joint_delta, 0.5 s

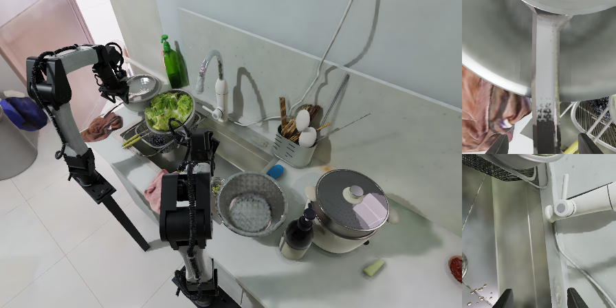R joints 42 97 52 17 4 -60, 363 4 128, 70 54 -47, 61 -11 78, 45. L joints 30 103 87 -68 0 -3, 306 488 119, 8 6 -100, 55 -84 0, 57. Camera -53 -462 812, 48 41 -77, 64 -77 -1

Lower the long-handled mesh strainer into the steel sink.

R543312439249612575501 L500491477523501495499
